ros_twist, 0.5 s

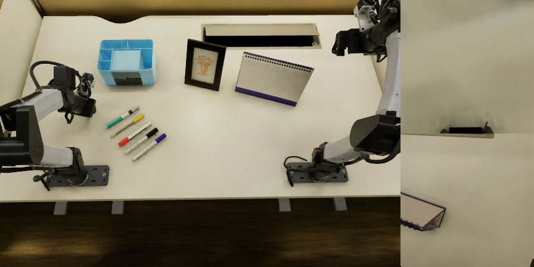R 277 -444 299, 46 -1 -89, 2 -100 2, 92. L 248 392 15, 35 -10 -93, -25 -97 1, 26. Camera -303 12 972, 42 -2 -91, -2 -100 1

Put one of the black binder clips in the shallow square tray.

right_twist: {linear: {x: 0.000, y: 0.000, z: 0.000}, angular: {x: 0.00, y: 0.00, z: 0.00}}
right_gripper: {position: 0.092}
left_twist: {linear: {x: 0.000, y: 0.000, z: 0.003}, angular: {x: 0.00, y: 0.00, z: -0.01}}
left_gripper: {position: 0.021}
